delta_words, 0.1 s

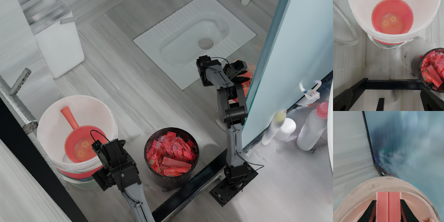R 338 1510 962, 95 21 23, 22 5 -97, 32. L -191 1367 493, -33 87 36, 75 0 67, 92. Camera 1874, 0 89 47, 100 0 0

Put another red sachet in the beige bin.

R right 10 down 29 away 4 tipnear 2 cw 1 tipright 1 close 11 L right 0 tipaway 0
